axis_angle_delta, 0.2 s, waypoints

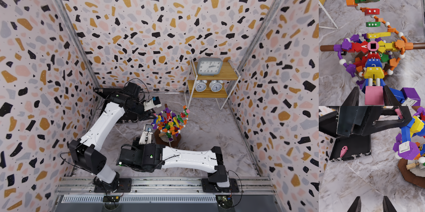R 166 134 264, 83 15 -54, -2 -95 -30, 27. L 300 79 280, 14 -70 -70, -99 -17 -3, 34. Camera -129 62 879, 64 -2 -77, 0 -100 2

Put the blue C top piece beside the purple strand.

right position: 0.0 0.0 0.0; rotation: 0.73 -0.64 -0.23 0.1; gripper: 2.8
left position: -0.5 0.6 0.9; rotation: -0.68 0.34 0.65 0.9; gripper: 3.4
